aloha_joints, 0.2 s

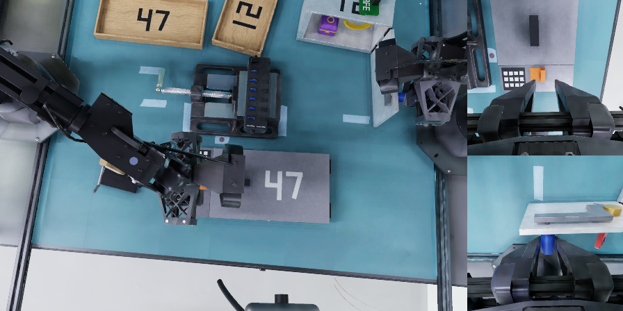R joints -11 -34 58 0 66 -13, 31 -312 109, 0 1 -100, 100 4 0, 17. L joints -27 9 16 9 50 -34, -174 78 107, 1 -26 -96, -100 -3 0, 25. Camera -250 14 790, 20 1 -98, 8 -100 1
[-0.476, 0.163, 0.283, 0.164, 0.876, -0.599, 0.36, -0.186, -0.587, 1.006, -0.006, 1.146, -0.228, 0.24]

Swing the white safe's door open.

[-0.476, 0.163, 0.283, 0.164, 0.876, -0.599, 0.34, -0.222, -0.608, 1.022, -0.006, 1.159, -0.324, 0.00]
